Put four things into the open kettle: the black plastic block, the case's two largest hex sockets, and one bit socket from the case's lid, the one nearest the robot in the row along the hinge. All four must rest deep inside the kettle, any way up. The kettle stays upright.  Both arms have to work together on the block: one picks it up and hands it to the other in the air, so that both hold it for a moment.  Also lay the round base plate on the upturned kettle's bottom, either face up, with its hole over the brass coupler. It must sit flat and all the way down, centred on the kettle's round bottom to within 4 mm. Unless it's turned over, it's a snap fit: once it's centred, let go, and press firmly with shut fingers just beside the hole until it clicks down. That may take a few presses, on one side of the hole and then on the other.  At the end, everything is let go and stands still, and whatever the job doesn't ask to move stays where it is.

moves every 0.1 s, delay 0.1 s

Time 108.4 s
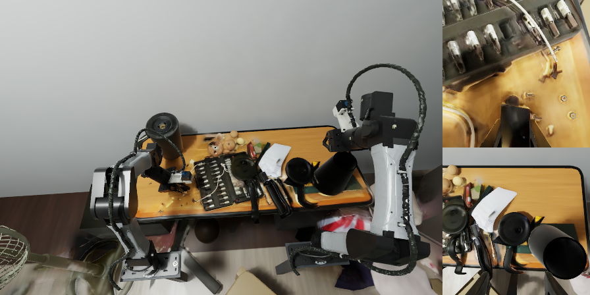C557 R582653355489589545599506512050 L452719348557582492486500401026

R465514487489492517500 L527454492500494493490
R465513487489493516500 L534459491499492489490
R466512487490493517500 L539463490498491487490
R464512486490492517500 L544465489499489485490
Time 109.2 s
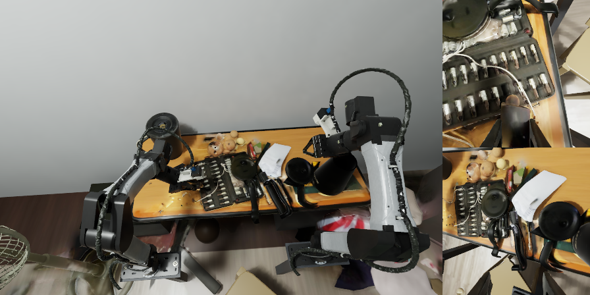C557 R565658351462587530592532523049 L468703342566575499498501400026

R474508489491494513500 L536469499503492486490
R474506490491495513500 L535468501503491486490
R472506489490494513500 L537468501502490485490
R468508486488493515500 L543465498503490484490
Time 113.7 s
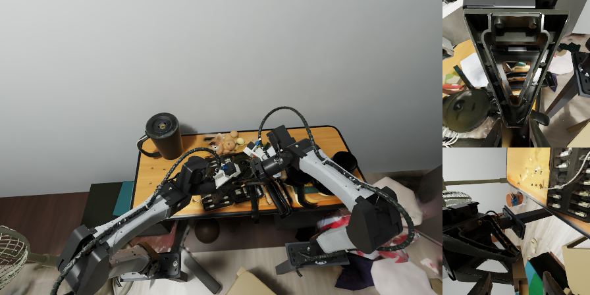C557 R511678334417551476549586514039 L507678333586544525527501404026

R500501500500500500472
R499498499500499501489
R499498499500499501490
R499498499500499501490
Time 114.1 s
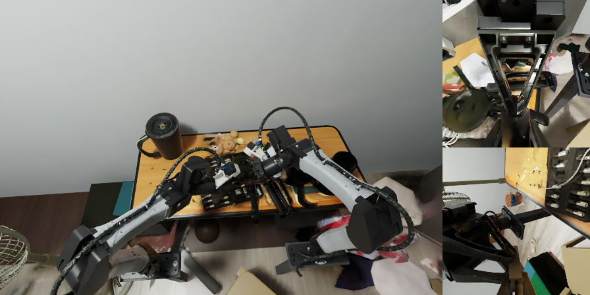C557 R511678334418552476550586514011 L507678333587544524527500404026

R499498500
R499498500
hold
R499498500
R499498500
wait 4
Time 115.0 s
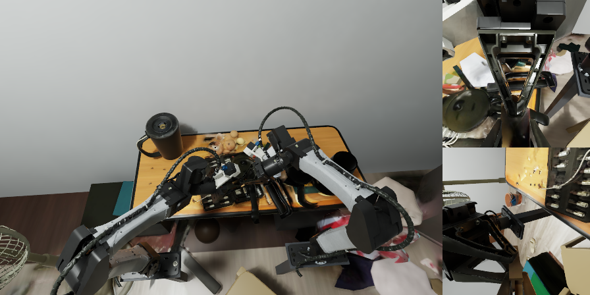C557 R511678334418552476550586514011 L507678333587544524527500404026

hold
hold
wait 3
L501500500501500500526
L501500500501500500526
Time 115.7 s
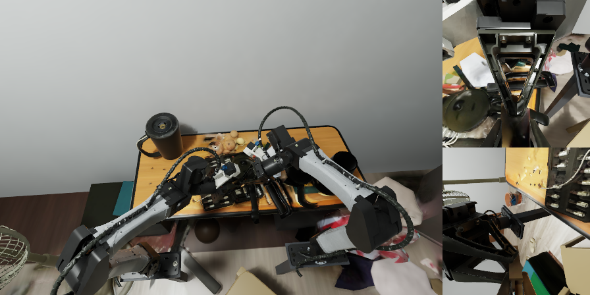C557 R511678334418551475549586514011 L507678333586544524527500404028

L500500501501499500523
R502506502501501497490
R503508503502502496490 L500498500
R503508503502502496490 L500497500
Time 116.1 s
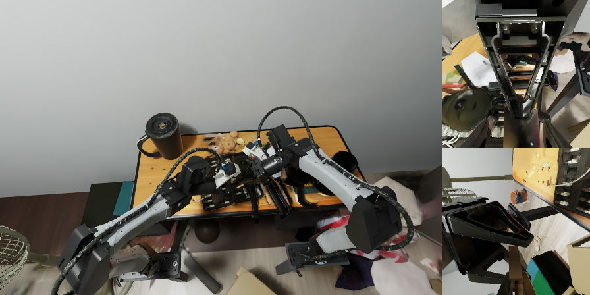C557 R510676333416547473546588513011 L507679334586545525528501404052

R503508503502502496490 L500498499
R503507503502501497490 L500498499
R516500505502501497490 L488500496
R528493508502501497490 L475503492
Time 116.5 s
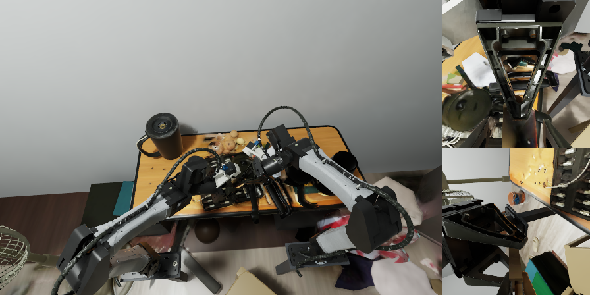C557 R510677333417550474548587513011 L507679334586544526528502404052

R538485510501501497490 L465507488
R543484510504502492490 L458508488497497502500
R544489504504502486490 L456510487494493505500
R536495498503502486490 L464511488493494505500
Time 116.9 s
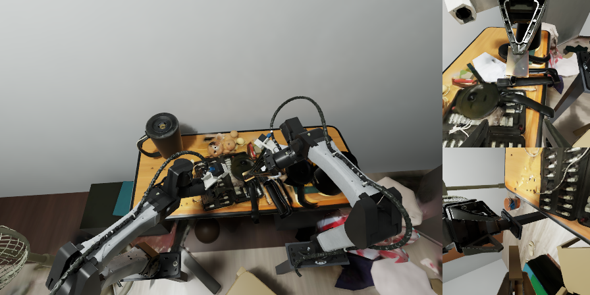C557 R521673339418554481552584515011 L497676333586541532533504406052

R538497497503503484490 L462512489491490507500
R542497499504504482490 L458514492489486508500
R538494500505504484490 L463515493489487508500
R540492500506504483490 L459513494488485508500
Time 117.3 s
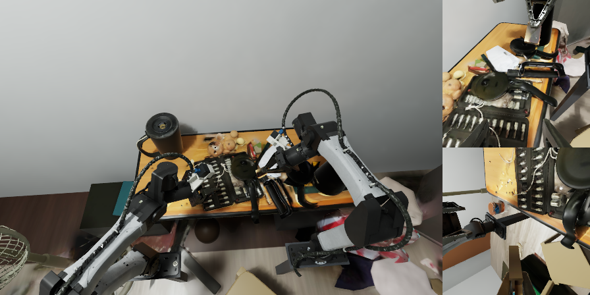C557 R532672342427567487566574514011 L486673332581543541543504410052

R542494500506504482490 L457512495487483509500
R537494499505504484490 L461510496488484508500
R540494501505505483490 L460503495490483507500
R542494500506505482490 L457502495490482507500
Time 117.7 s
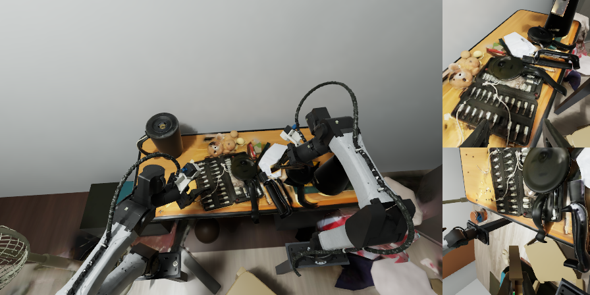C557 R544671344440580497579560514010 L473673331570550551558503418052

R537493500505504484490 L462504496490483506500
R541493501506505483490 L461503495489483506500
R543493501506505482490 L459504494489482506500
R538493501505504484490 L462503494490484505500
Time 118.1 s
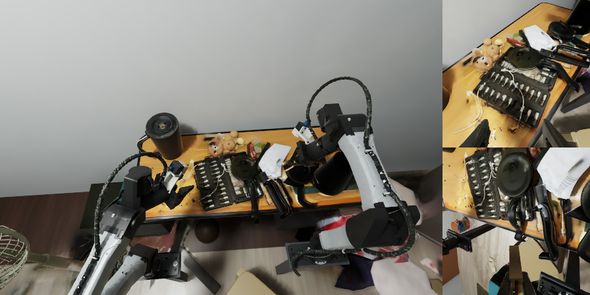C557 R554670347452587504587548512010 L463670332559555560570503429052

R540492501506505483491 L461503492490484506500
R542492502506505481491 L459502491490483506500
R537493501506505484491 L464502492491485505500
R541492502506506482491 L478505492492492504500
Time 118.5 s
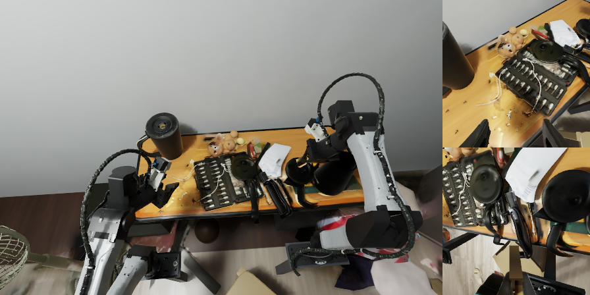C557 R567669349469594513595530508010 L449667332542560569584503446052

R544491503507506481491 L492509491493498502500
R538491503506505483491 L497509492494500502500
R541491505507505482490 L498507494495500501500
R544490507509506480490 L498506495496500501500
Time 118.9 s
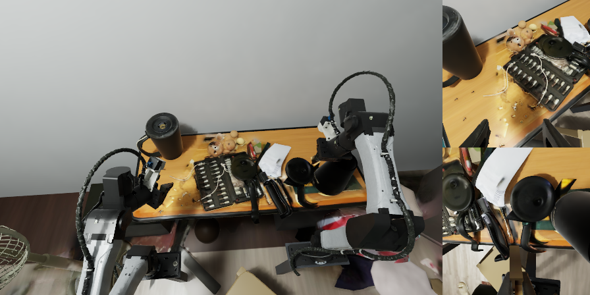C557 R577668350483597517599516503010 L447667331540562568585503448052

R538490507508505483491 L498506495496500501500
R540490508505505488490 L498504496497500501500
R543492508502505493490 L499503498
R549493510500505496490
